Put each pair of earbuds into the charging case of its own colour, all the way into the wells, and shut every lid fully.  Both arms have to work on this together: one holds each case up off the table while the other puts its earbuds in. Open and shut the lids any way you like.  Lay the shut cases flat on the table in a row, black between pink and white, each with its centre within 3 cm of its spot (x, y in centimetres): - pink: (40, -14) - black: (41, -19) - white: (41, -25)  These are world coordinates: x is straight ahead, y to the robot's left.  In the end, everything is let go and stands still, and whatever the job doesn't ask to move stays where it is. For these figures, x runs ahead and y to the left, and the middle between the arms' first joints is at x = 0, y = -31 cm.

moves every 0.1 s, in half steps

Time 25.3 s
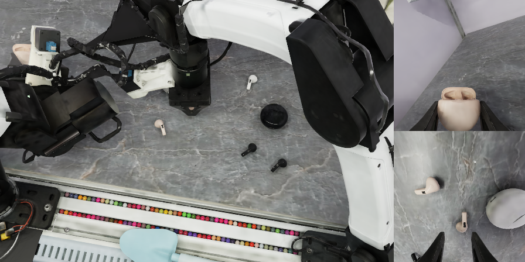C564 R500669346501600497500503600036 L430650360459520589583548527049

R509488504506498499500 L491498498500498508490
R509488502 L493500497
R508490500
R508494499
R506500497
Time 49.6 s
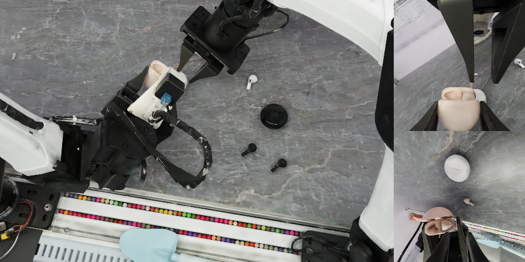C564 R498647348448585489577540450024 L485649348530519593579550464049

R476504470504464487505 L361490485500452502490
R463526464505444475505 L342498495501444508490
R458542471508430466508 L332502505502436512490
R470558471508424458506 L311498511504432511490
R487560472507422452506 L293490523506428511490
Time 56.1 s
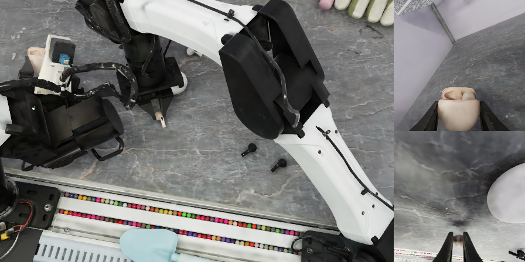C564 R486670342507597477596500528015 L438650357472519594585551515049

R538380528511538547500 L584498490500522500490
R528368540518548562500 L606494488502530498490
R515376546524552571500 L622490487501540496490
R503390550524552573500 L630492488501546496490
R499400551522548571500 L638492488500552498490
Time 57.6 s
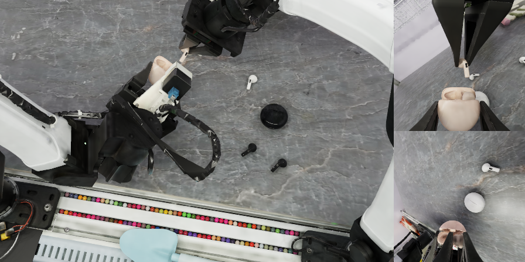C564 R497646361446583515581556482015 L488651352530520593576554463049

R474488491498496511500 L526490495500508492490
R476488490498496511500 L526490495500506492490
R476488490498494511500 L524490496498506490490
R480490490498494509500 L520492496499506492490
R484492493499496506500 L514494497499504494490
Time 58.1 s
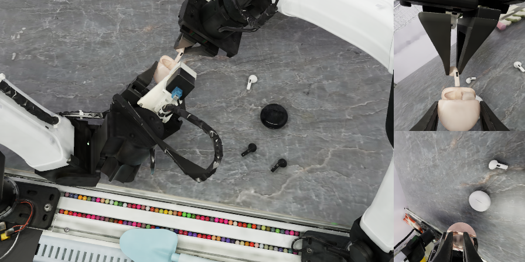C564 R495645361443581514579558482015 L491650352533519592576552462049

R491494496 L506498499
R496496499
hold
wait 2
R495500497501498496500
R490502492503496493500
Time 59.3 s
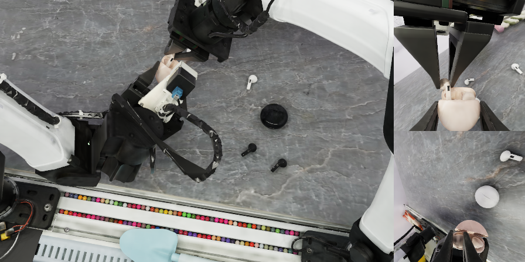C564 R491645358443581512580559485015 L491650351534519592577551461049

R504508501
R506506501
R506506501
R506506501
R506504501
R504504501
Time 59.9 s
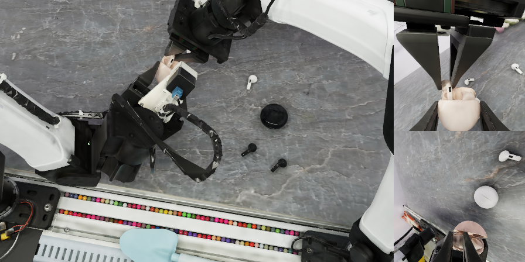C564 R491646358444581513580558485015 L491650351534519592577551461049

hold
hold
hold
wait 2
R503498495
R508498490500498502500
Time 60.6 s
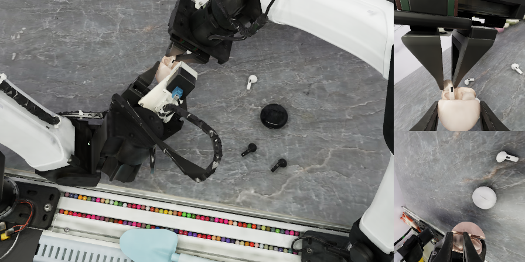C564 R492646358444582513581557484015 L491650351534519592576551461049

R510498488
R512492488
R510492488
R506494491
R504496489
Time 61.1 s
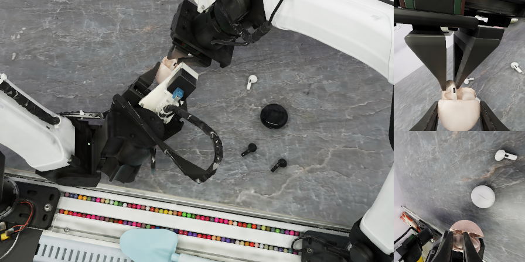C564 R492647357444581514580558485015 L491651351535520592576552460049

R502496489
R500498488
R500498488
R497500486
R495502485
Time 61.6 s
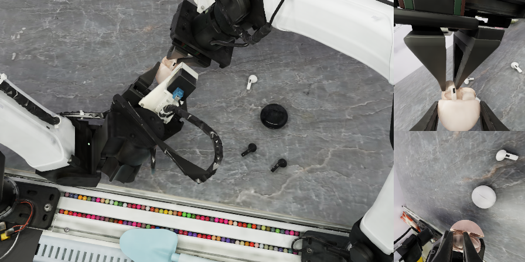C564 R492647357443581515580558485015 L491650351534520592576552461049

R495502485
R497502484
R497504484
R499504484
R499504484
R499504484
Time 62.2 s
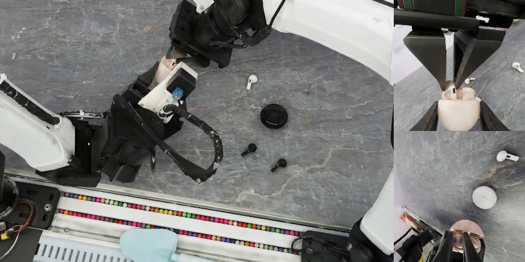C564 R492646357443581516580559485015 L491650351534519592576552461049

R499504484
R499504486
R499504486496496499500
R499504486496496499500
R499504486496498499500
R499504486496498499500
R498504488
R499502492
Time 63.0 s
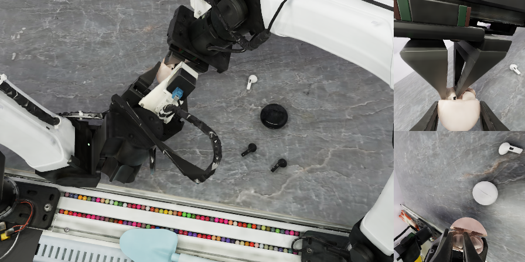C564 R491647354444581514580558486015 L492650351535519592577550460049

R503500506
R503498506
R503498506
R501498504
R499498504
R496500503
R494502499
R496502501500500500514
R498502502500500500506
R502496498498498500500
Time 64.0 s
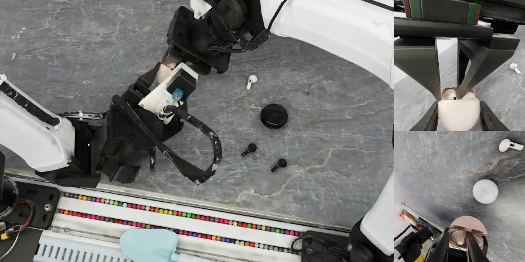C564 R491647354443581513580558485023 L492650351535519592576551460049

R506490497
R511484494496496499500
R515476495496494499500
R521468494494492501500
R522464498496492501500
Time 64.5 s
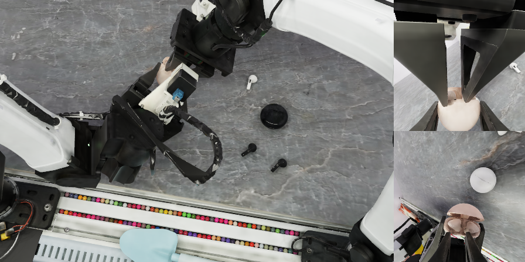C564 R493646349444583503581556483021 L492650351535519592576551460049

R530446511503494504500
R540426527509498504500
R541422533513500504500 L485500507
R538424531515500503500 L466502516
R525444524517498503500 L441502546489496496490
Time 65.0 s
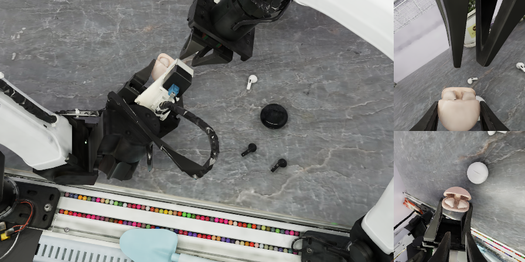C564 R499637350443582499581556482021 L488650353532519593577551463049

R516462519514498501500 L425504567480494492490
R508474521514500501500 L427506587466488484490
R505476526517502503500 L433524590454490484490
R502474530519502505500 L448544589442490484490
R502474532519502505500 L462550589435490482490
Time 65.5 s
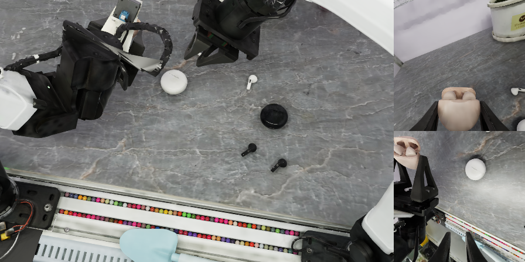C564 R500636349443582498581556482021 L470646376517532593590534472049

R502476530517502503500 L476556588432490476490
R501482526514502501500 L482564587430490474490
R499490518510502500500 L491580583430490476490
R500498508 L501584579432490476490
L516588562441492477490
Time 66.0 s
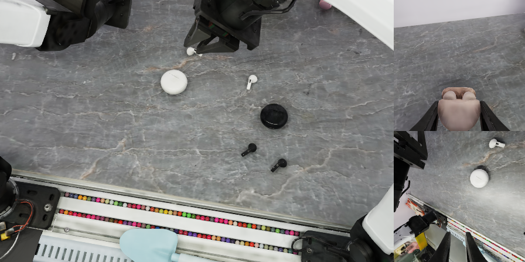C564 R500633352442581504580558486021 L464653400510559580597511480049

L523588549449494479490
L525586516460498483490
L522580496469498487490
L516562479478500490490
L512546479486500492490
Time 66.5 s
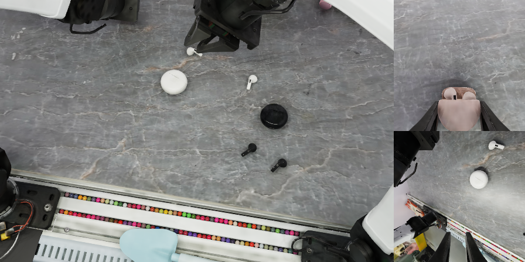C564 R500633353442582505580558486021 L466665405511572569599500484049

L510532478491502494490
L507532472493502495490
L506536468491504498490
L508534468493504497490
L515528471495504497490
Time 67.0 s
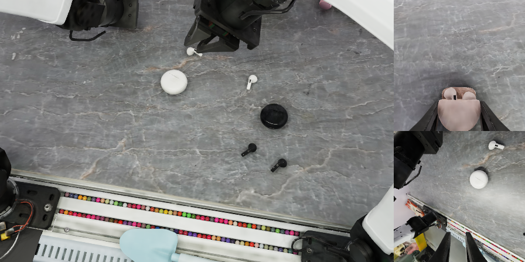C564 R500633353442582505580558486021 L465668403511573568599499485049

L517526470495504497490
L513528471495504497490
L507530472494502499490
L503532473494502499490
L501534473494502499490
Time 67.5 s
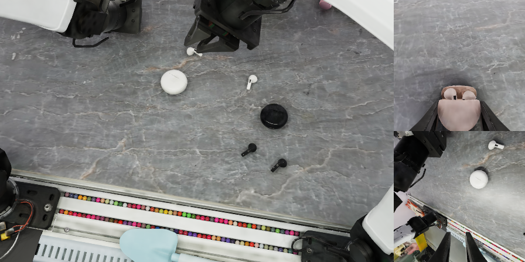C564 R500633353442582505580558486021 L467669402513572569599498484049

L501536475494502501490
L501540475492502501490
L501538475490504502490
L501538475490504502490
L501538473489504504490
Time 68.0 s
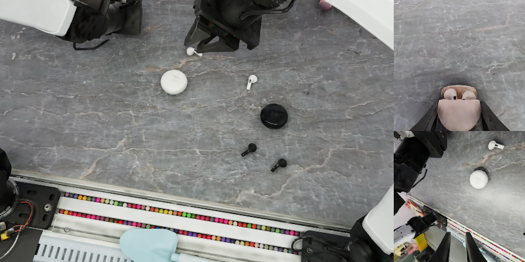C564 R500633353442582505580558486021 L467669402513570570599497485049

L499538474489504504490
L499538474489504504490
L499538474489504504490
L499536476489504504490
L501524484492502501490
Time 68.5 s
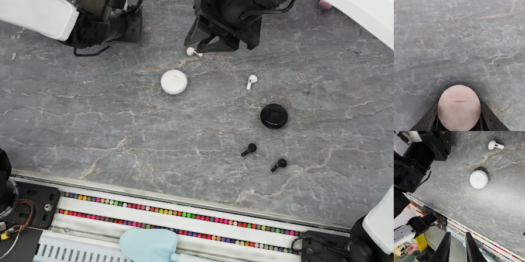C564 R500633353442582505580558486021 L467673399512572568599498484049

L502508491
L503508493
L501508494
L501506494
L501506494
L501506494
L501506494
L501506494
L499506494
L499506494
L499506494
L499506494
L499506494
L499506494
L499506494
R519500517500508500500 L499506496496502501514
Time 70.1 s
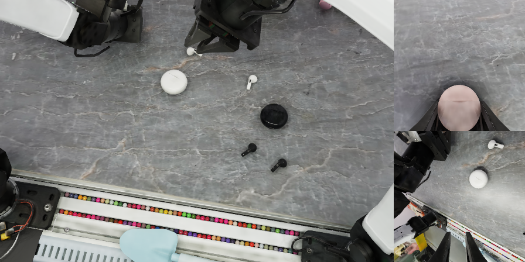C564 R501633353442582505580558485021 L467673399513572568599498484049

R538500531500516500500 L497506496496502501512
R548500540500518500500 L498500498498502500511
R551498541500516500500 L490496502
R529496525502510502500 L488484490
R512496512 L486472480
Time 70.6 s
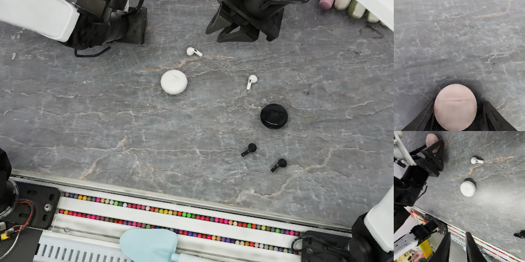C564 R509634359443582510579557476021 L468673398514573567598497482060

R501496504 L484456468
R499494504 L486440468
R497494505 L493424473506494499500
R497494505 L501408482512492498500
R497494505 L522404463521500494500
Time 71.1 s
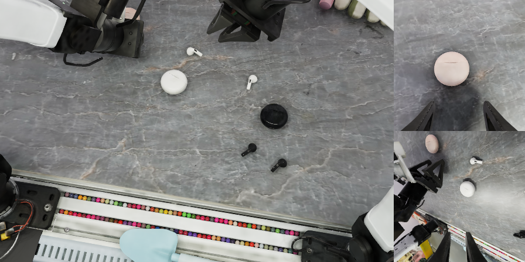C564 R509634359443582510578557476021 L468669385515579559598498478060

R499494504 L536406444527506493500
R499496504 L549420424535520489500
R498496502 L554430421539526489500
L556438432542528484500
L564434449543526480500
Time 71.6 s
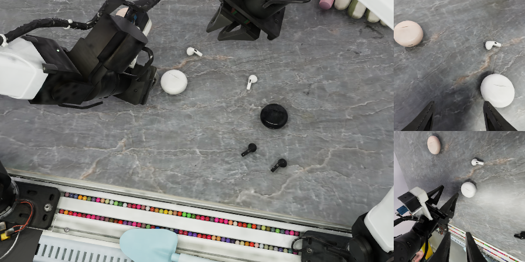C564 R509633359443581511578558477021 L477667361530577557589500454060

L567434469543518478500
L568436481540512476500
L558448507536502475500
L548460528530492476500
L536460542526486477500
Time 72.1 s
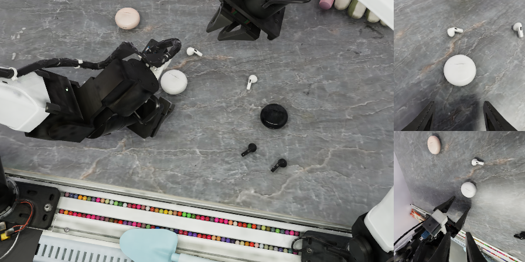C564 R509633359443581511578558477021 L484669350539572558581503442060

L531448545524486477500
L528436542524488475500
L524434540522488476500
L522438539522488478500
L522440539520488478500
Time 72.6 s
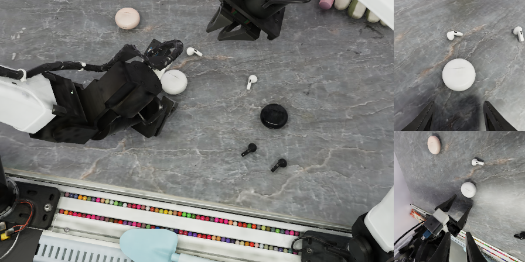C564 R509633359443581511578558477021 L486669352540569561582503443060

L519444535519490480500
L515452528515492483500
L514462518510494488500
L510478512507496493500
L507490507
